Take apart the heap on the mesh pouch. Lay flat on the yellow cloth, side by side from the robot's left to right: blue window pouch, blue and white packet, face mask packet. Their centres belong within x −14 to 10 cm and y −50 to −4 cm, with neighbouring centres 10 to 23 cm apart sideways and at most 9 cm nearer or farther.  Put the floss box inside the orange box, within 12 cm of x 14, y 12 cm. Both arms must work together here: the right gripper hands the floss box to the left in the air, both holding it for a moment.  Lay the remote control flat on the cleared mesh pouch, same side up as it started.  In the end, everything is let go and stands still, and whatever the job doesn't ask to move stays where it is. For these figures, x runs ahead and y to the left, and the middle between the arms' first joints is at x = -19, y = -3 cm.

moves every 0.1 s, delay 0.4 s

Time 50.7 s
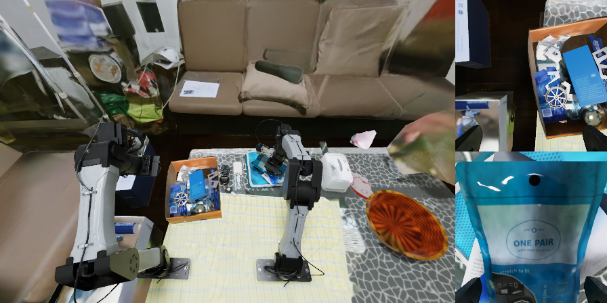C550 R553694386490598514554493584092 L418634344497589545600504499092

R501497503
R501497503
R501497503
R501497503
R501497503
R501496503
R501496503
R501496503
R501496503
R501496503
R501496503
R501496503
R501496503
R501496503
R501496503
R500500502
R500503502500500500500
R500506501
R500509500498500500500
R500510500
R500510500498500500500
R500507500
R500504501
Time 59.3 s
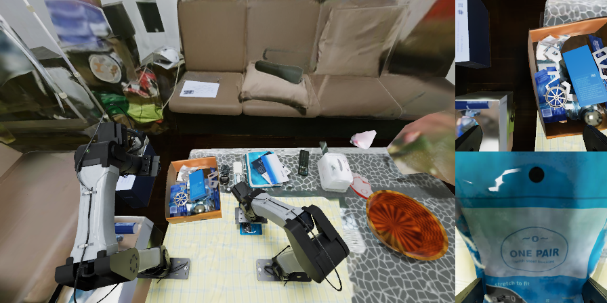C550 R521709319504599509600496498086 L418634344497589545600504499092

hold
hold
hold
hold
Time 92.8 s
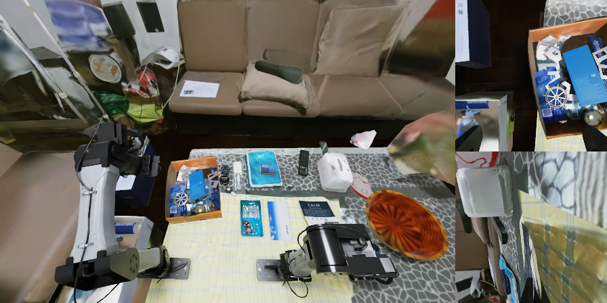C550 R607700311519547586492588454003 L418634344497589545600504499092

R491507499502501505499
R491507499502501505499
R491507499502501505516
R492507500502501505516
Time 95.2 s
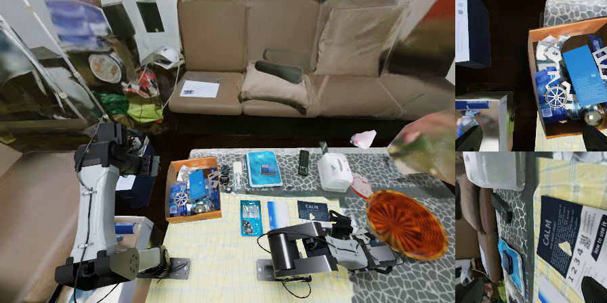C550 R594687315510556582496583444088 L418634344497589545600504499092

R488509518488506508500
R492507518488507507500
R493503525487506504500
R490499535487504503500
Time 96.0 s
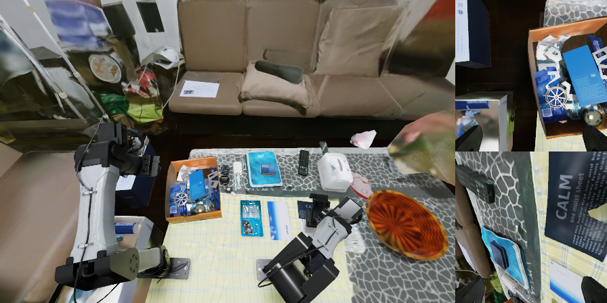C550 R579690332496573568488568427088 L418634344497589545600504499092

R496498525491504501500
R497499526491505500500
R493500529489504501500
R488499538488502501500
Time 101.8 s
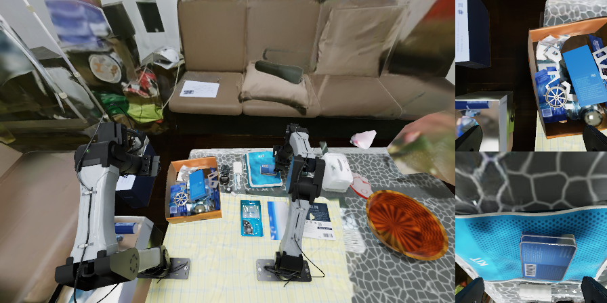C550 R553697385472596510490507401088 L418634344497589545600504499092

R499516499495500498500
R499516499495500498500
R499516499496500498500
R499516499496500498500
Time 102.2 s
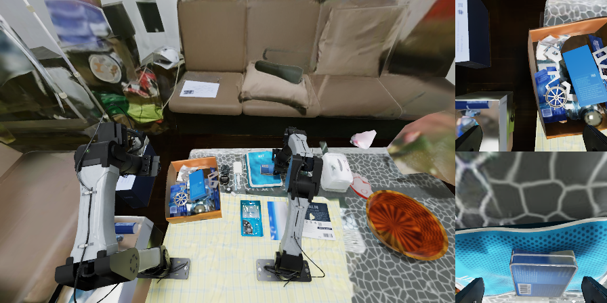C550 R553702384471596505490502401088 L418634344497589545600504499092

R499515499496500498500
R499515499496500498500
R499513499497500498500
R499511500497500498460
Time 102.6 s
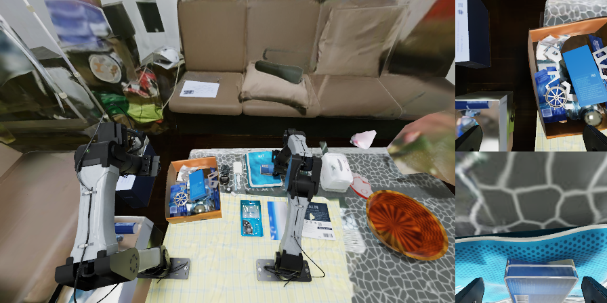C550 R553704383471596503490500400088 L418634344497589545600504499092

R499510499497500498460
R499510500497500498471
R499510500497500497484
R499510500498500497484
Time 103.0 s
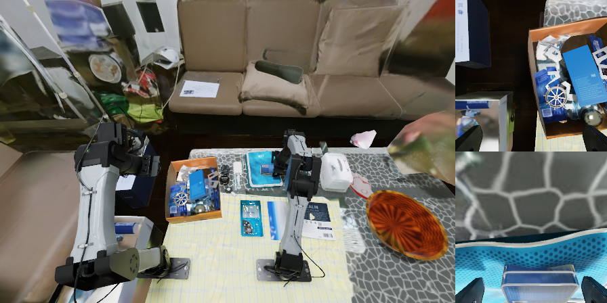C550 R553705383470596502490499401078 L418634344497589545600504499092

R499510500498500498484
R499510499497500498490
R499510499497500498490
R499510499497500498490
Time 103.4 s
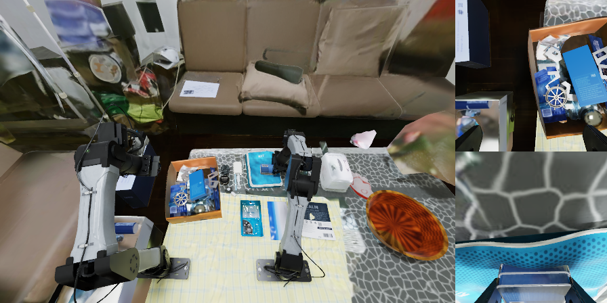C550 R553705383470596502490499401055 L418634344497589545600504499092

R499510500497500498490
R499510500497500498490
R499510500498500497490
R499510499498500498490
R499510498497501498490
R499510498497501498490
R499510498497501498490
R499510498497500498490
R499510498497500498490
R500509498497500498490
R500509498497500498490
R500509498497500498490
R500509499497500498490
R500509499498500498490
R500509499498500498490
R500509498497500498490
R500509498497500498490
R500509498497500498490
R500509499498500498490
R500509499498500498490
R500509498497500498490
R500509498497500498490
R500494501501500497490 L509504506498494497495
R501479503505500496490 L518508511495488493495
R501476504506500496490 L518509512495487493500
R498462504510500496490 L519510514494482491500
R496449505514501496490 L522508515494479490500
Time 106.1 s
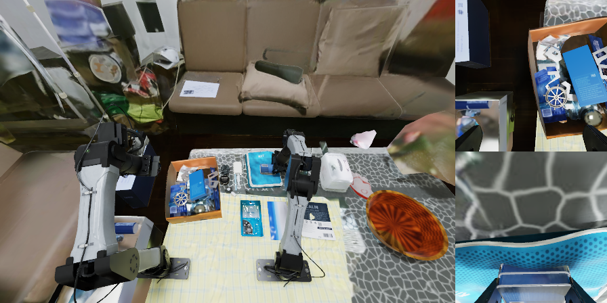C550 R552705383470595502490498401055 L419634344497589545600504499091

R488446501513501496490 L527509518493476489500
R480451496510502497490 L527511519492474488500
R470465489505502498490 L527511519492472488500
R465475485503502499490 L528510519493472488500
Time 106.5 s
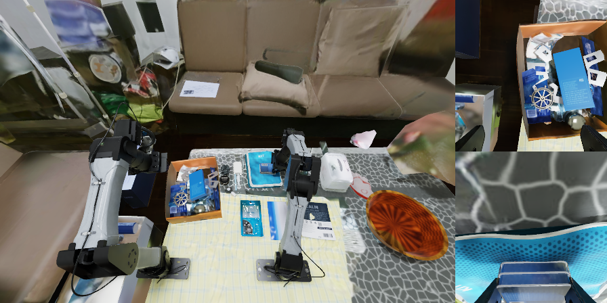C550 R552702384472596505490502400055 L426638348500592539600496509088

R477482488502503498490 L519506513495479492500
R477480488503503498490 L519506513495479492500
R475478487504504498490 L522507515495478491500
R481480489503504498490 L519505513496483493500
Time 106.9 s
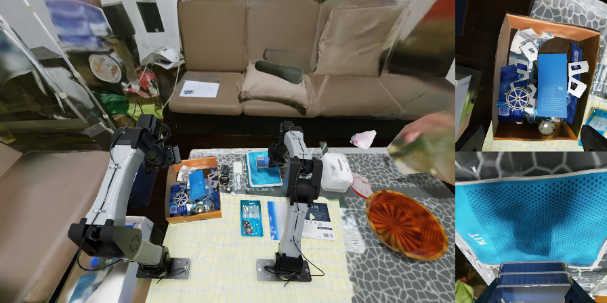C550 R544690384473595513491511401055 L436643353504595530594486531088

R476477488504503499490 L522508513494482491500
R474478487504504499490 L526508516494480489500
R481481488503504498490 L522506512495484491500
R476479488503503498490 L525509512494483490500
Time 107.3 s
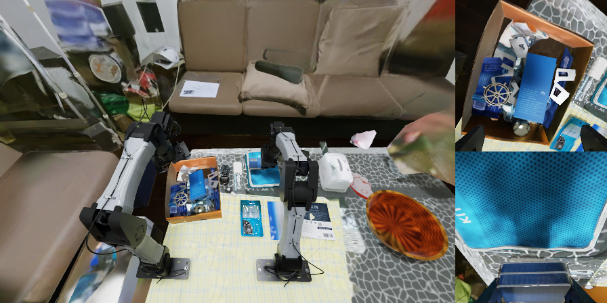C550 R534688381474595513491511401055 L443646356506597525585482549088

R475479487504504498490 L528508515494481489500
R482483488503504498490 L524506512495485491500
R478480487504504499490 L526509513494483490500
R476479487504504499490 L528509516493481489500
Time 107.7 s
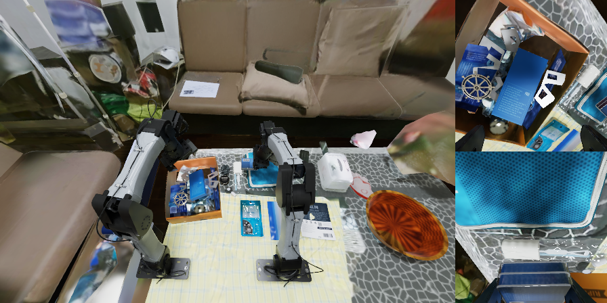C550 R525684378474595515490513401055 L449649360510597520574479564088

R482482489504504499490 L524506513495485491500
R478480488504503499490 L527509514494484490500
R476480487504504499490 L530509516494481488500
R482482489503504499490 L525507514495485490500
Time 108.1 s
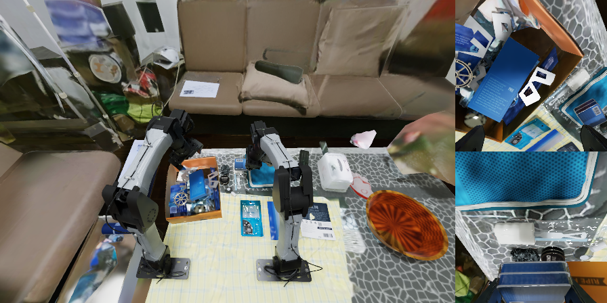C550 R516681375474595516490514401055 L456652363515598516561478576088

R491484493503503499490 L528510513493483489500
R503486498503504499490 L531510516493481488500
R507487499504503499490 L536512517492479487500
R507487499504503499490 L536515515490478486500
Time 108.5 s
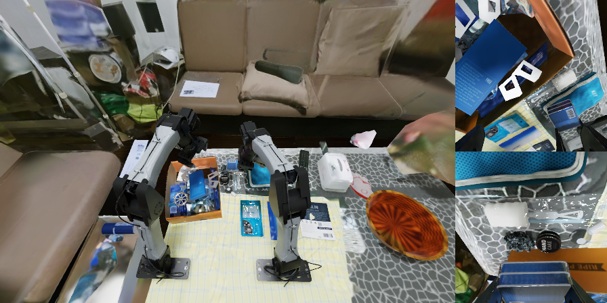C550 R507679372475595517490515402055 L463655367521597514546478586088

R506487499504502499490 L526510509492483489500
R506487499504502499490 L523510505495489493500
R507487499504502499490 L522510503497493496500
R507487499503502499490 L523514500497496497500
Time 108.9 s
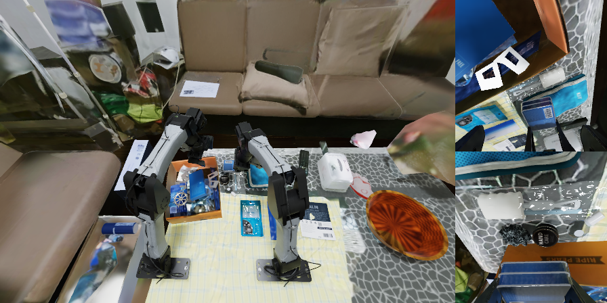C550 R504678371475595517489514402055 L472659372529595512528480594088

R507487499503502499490 L520518497496497498500
R506487499504502499490 L515520496495498499500
R506487499504502499490 L513518496495498500500
R506487499504502499490 L512516497495499500500
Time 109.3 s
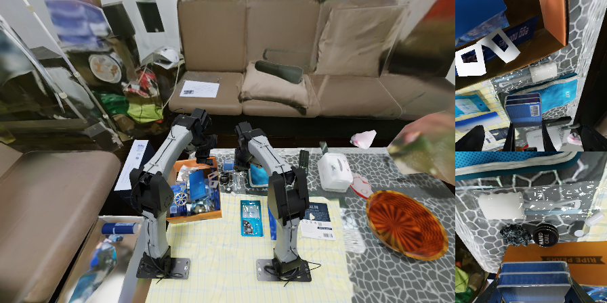C550 R504678371475595517489514402055 L479660374534593514516480597088

R506487499503502499490 L512517497496499500500
R507487499503502499490 L511518498496499500500
R505489499503502499490 L511517497496499500500
R505491499 L508515497496499501500
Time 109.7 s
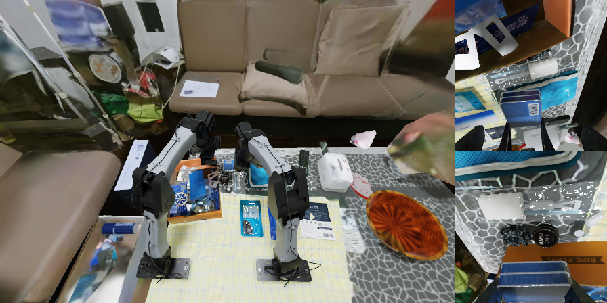C550 R504678371475595517488514402055 L483663374535593514514480597088

R505492498 L506514497496500501500
R504492498 L504514497496500501500
R504492498 L504513497496500501500
R504493498 L504512497496500501500
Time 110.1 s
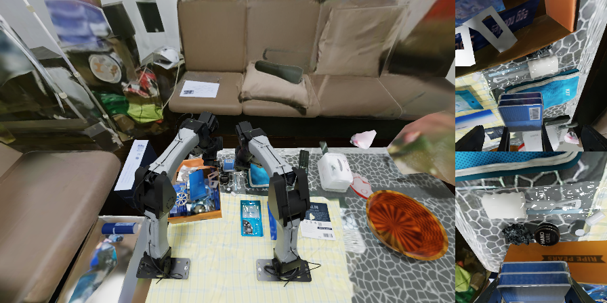C550 R505677371475595518488516402055 L485664374536592514513480597088

R505493499 L504512497496500501500
R505493499 L504512497497500501500
R504493498 L504511497497500501500
R504493498 L504511497497500501500
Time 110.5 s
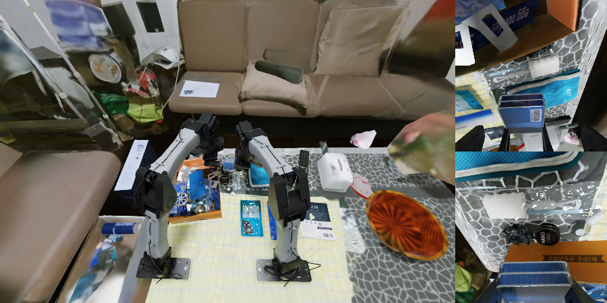C550 R505677372476595519488516402055 L485665374535593513513481597088

R504493498 L504510497497500501500
R504493498 L504510497497500501500
R504493498 L504510497497500501500
R504493499 L504510497497500501500
R504495498 L504510497497500501500
R503498498 L503510497497500501500
R502501498 L501508498
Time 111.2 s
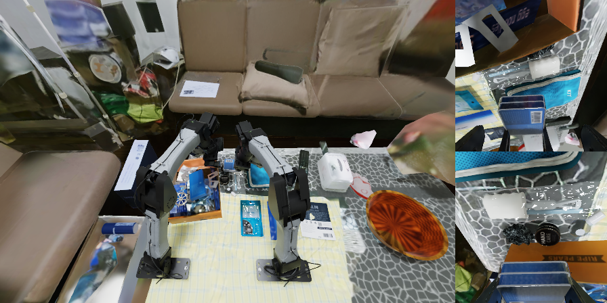C550 R505677372476595519487516402055 L485665374535593513513481597088

R502501498 L500505499
R502501498 L500502499
R502501498
R502501498
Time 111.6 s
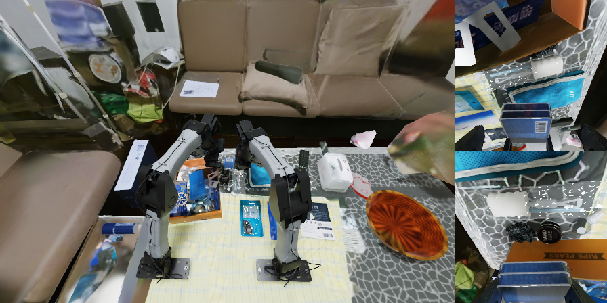C550 R505675372476595521487518403055 L486667374535593511513483598088

R502501498 L499502499
R502501498 L500502499
R502501498
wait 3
R500500500 L507506499499502500500
L512510499498504501500
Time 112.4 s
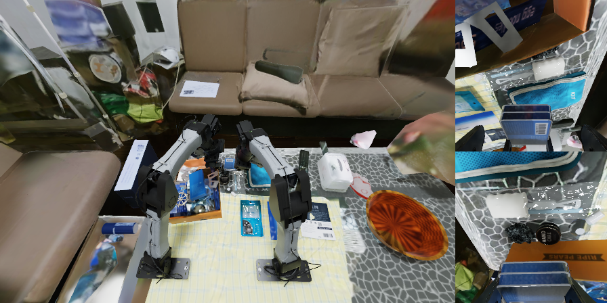C550 R505675371476595521487518402055 L486667373535593511513484598088

L513511499498504501500
L513508501498504501500
L511501502500503500500
L510497504502503499500
L509496504502503499500
L507494505503503499500
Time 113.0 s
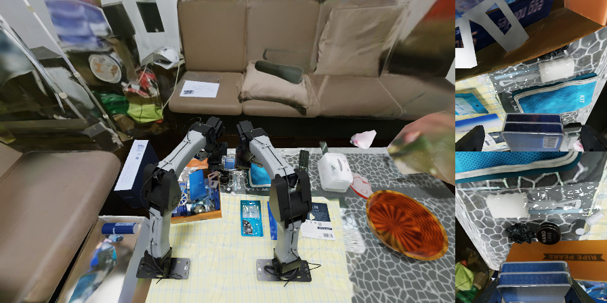C550 R505675371476595521487518402055 L489672372533594506516488598088

L507494505503502499500
L508495504503502499500
L509496504503501498500
L508495505503501498500
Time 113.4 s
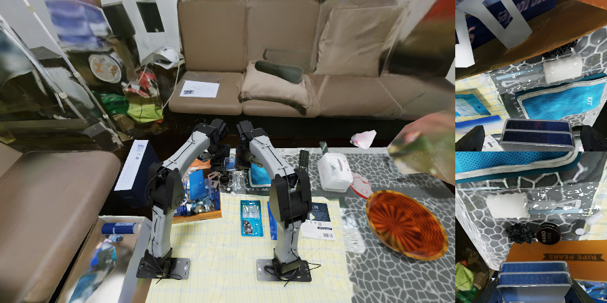C550 R505675371476595521487518402055 L492675372532595503519490598088

L505495504
L502495504
L502495504502500499460
L502495504502500499460
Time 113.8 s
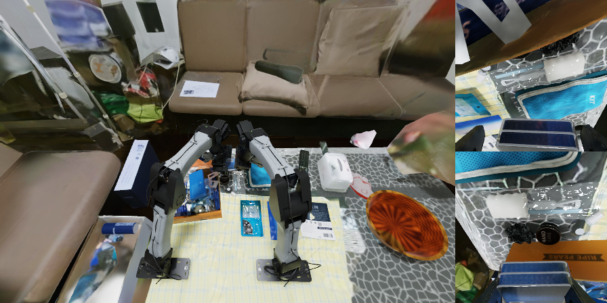C550 R505675371476595521487518402055 L494675371533594503520490597088

L502495504502500499471
L502495503501500499481
L502495503501500499481
L502495503502500499481
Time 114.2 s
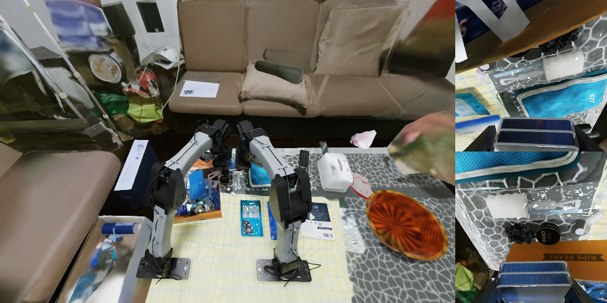C550 R505675371476595520487518402055 L494675372533594504520489597062

L502495503
L502495503
L502495503
L502495503
L502495503
L502496503
L502495503
L502495503
L502495503
L502495503
L502496503
L502495503
L502495503
L501496503
L501496503
L501496503
L502496503
L501496503
L501495503
L501495503
L502496503
L501496503
L501496502
L502496502
L501495502
L501496502
L501496502
R500500500500500500530 L502496502
R500500500500500500530 L501496502
R500500500500500500521 L501496502
L501496502
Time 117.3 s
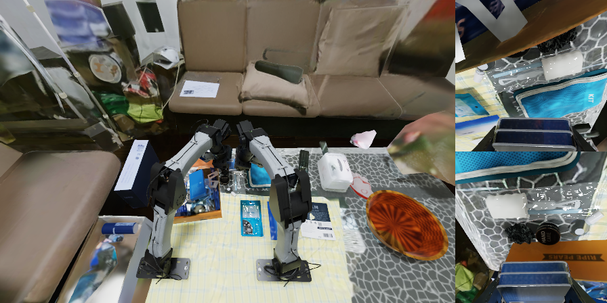C550 R505675371476595520487518402055 L494675372533594504520489597057

L500496502
L500496502
L500496502
L500496502
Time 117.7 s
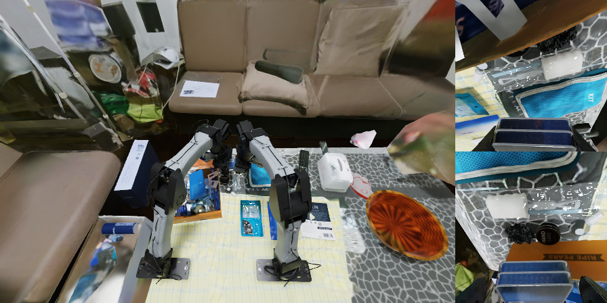C550 R505675371476595520487518402084 L495675372533594504520489597057

L500496502
R514495500 L494487501
R528491499 L488479501
R533489499 L486477500
R538490502502494497500 L478482496501509501490
R538491504504487495500 L468487492500517502490
R527491504505486495500 L472490493501516501490
R530494507505484493500 L472490493503519500490
R533498509505481490500 L470490488503522501490
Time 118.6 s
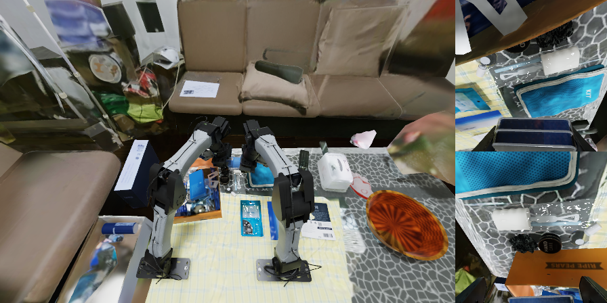C550 R513675372479596519485517403084 L494671371533594504521489597057

R530499509504484491500 L473490487502520501490
R534505510503483489500 L469489485502521501490
R537511511502482487500 L466488481502523501490
R532513509501485489500 L471488483502520500490
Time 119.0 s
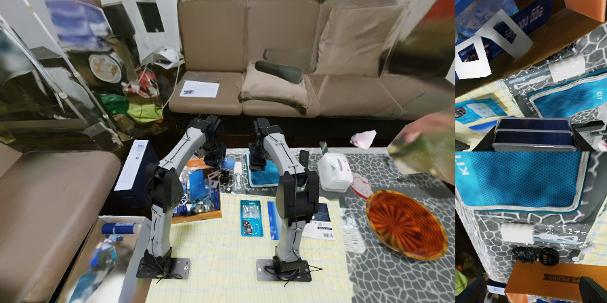C550 R523674374481596521497521402084 L485670370530595498535491593057

R535514511501484488500 L469489483503521500490
R537513513503481487500 L466491480502523501490
R531512512502484489500 L471491481502520502490
R535513511501483488500 L469493483505521503490
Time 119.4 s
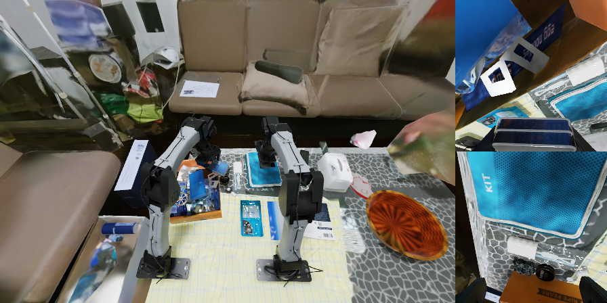C550 R534674377487596524514525404084 L476671367526596491552494585057

R537514512501482487500 L467495481507522504490
R532512512501485489500 L469494482506518504490
R535512511501484488500 L466495484507519505490
R537511514502482488500 L465499482508522506490
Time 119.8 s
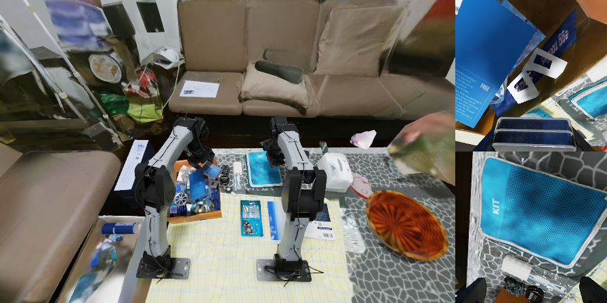C550 R545677380494596526530527408084 L468670364523596486568494574057

R532510511502484490500 L469499484506519505490
R535512511501483489500 L467499483506520506490
R536513512501481487500 L465500482507522506490
R530514509500484489500 L469500482506518506490
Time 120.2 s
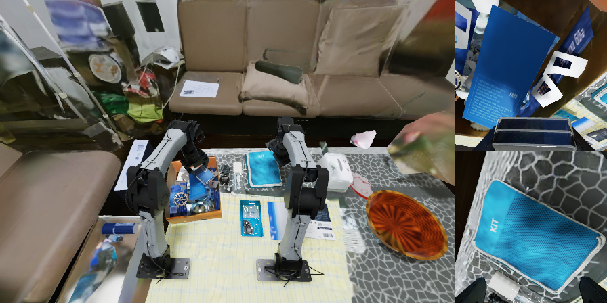C550 R555679384500596529546526415084 L460671360518597486580494560057

R534515509500484488500 L467499482507520506490
R536515511500482488500 L465501481507522507490
R531515507499485490500 L469500482505518506490
R534517507499484489500 L469502482505520507490
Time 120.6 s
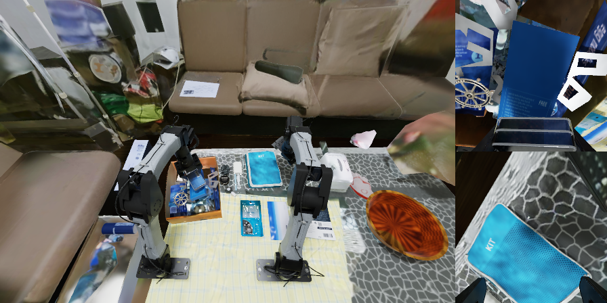C550 R567681389506594534561524424084 L452673357512599488590494544057

R536515511501482488500 L469506482506522507490
R529514508499485490500 L473505482505518506490
R531518507498484490500 L478512484498513505490
R534517511500482488500 L484520487492508504490
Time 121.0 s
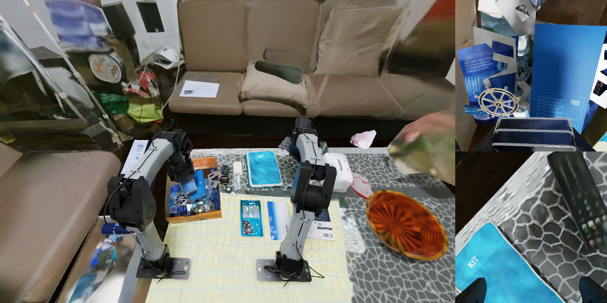C550 R577683393511592538573519434084 L444675354506600493596496527057

R529512511501484490500 L487521489491505503490
R529514508500483490500 L489532489486503502490
R526515510501482491500 L490536488484502502490
R521515509501484492500 L491533489485501502490
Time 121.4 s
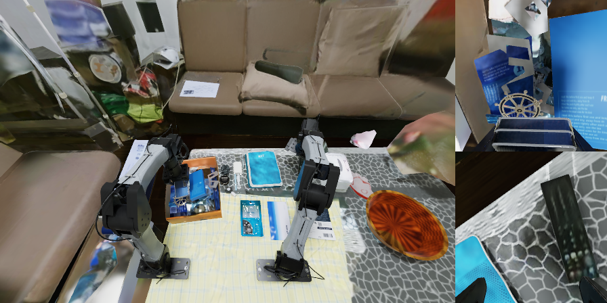C550 R588685397515589543583512446084 L438677352502600496599499512057

R514522504497488496500 L492521490490501502490
R506525501495491500500 L492509492496501501490
R502527502495494502500 L494503493
R501524500496496503500 L494503492
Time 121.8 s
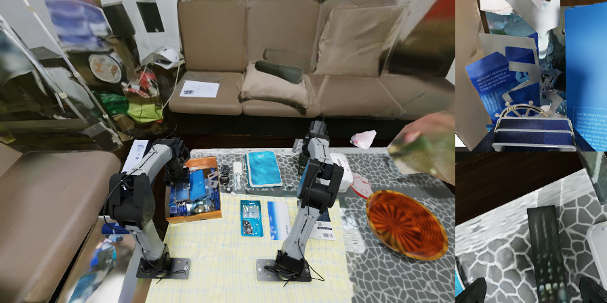C550 R599687400520585548591502458084 L437686351500599484600501509057

R502520500497497503500 L494503492
R502517500497497503500 L494503492
R503517500497498503500 L494503492
R502517500497498503500 L494503492
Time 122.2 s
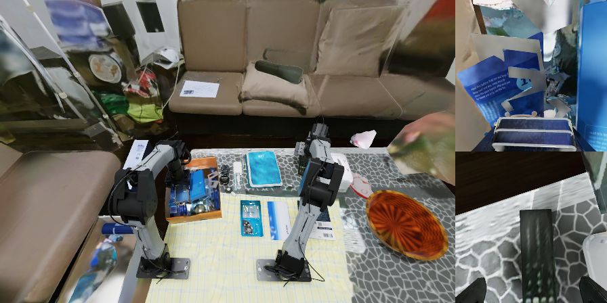C550 R602692401520586546594498465084 L437689350499598480600503508057

R502518499497498504500 L495502493
R501516498497498504500 L497500496
R501513498498498503500 L499499498
R500511498498498503500 L499498499
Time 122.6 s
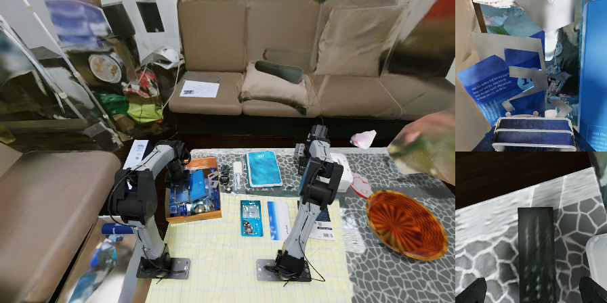C550 R602695401519587545594497466084 L436689350499598479600503508057

R500509499499498503500 L499498499
R500509499499499503500 L499498499
R500509499499499503500 L499498499
R500509499499499503500 L499498499
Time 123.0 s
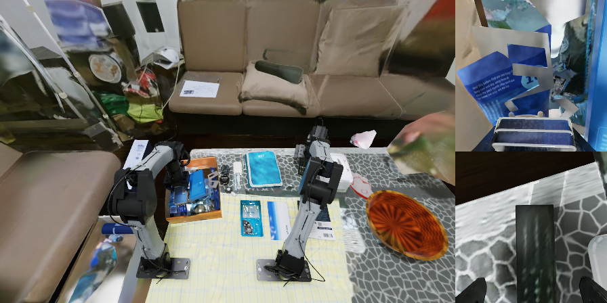C550 R603697401518588544594497466084 L435690349499597478600503508057

R500509499499499503500 L499498499
R500509499499499503500 L499498499
R500509499499499503500
R500506499
R499502500
hold
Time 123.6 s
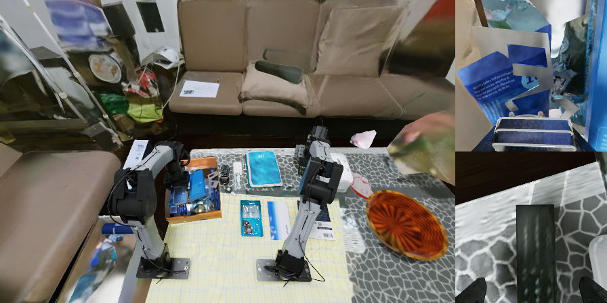C550 R603698401518588544594498466084 L435690349499597478600503508057

hold
hold
hold
hold
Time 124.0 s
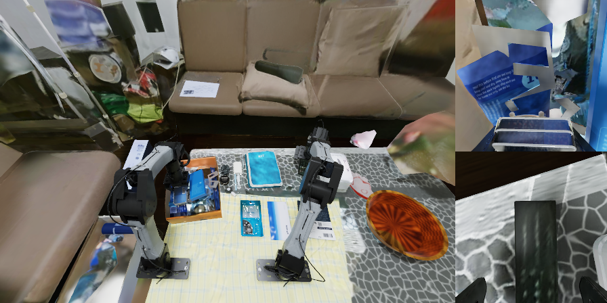C550 R603700401516589543594500467084 L435690349499597478600503508057

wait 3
R501510498497500501500 L500500500500500500514
R501520496496501501500 L500500500500500500510
R502527494495501502500 L500500500499500500507
R502530492494501502500
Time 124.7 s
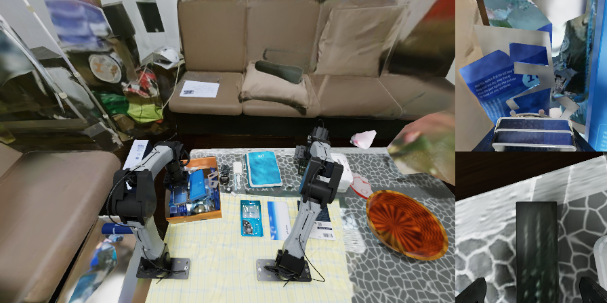C550 R603700401515589543594500467084 L435690349499598478600503508057

R502525493495501502500 L500488502505500500500
R501521494496501501500 L500476504510500500500
R500513496 L500463503515500500500
R500507497 L500458501517500499500
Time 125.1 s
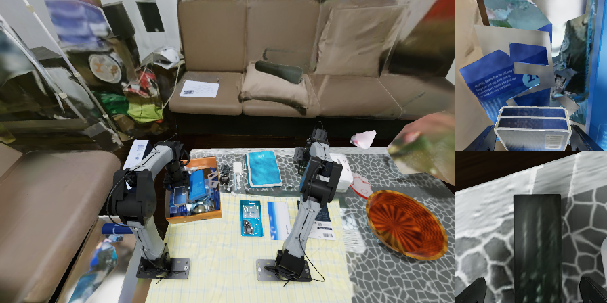C550 R602705400514591540594500467084 L435690349499598478600503508067

R500505498499500500460 L500460498516500499500
R500505498499500500460 L500466496513500499500
R500505498499500500466 L501473496510500499500
R500505498499500500483 L501486497505500500500
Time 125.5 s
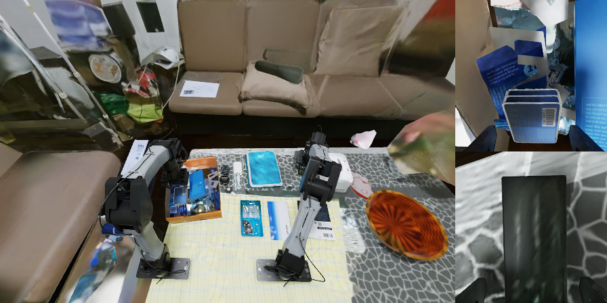C550 R603710399513592537594500467084 L435681349499600490600501508067

R500505498499500500484 L501490497504500500500
R500505498499500500484 L501490497503500500500
R500504498 L501489498504500500500
R500504498 L501489498504500499500
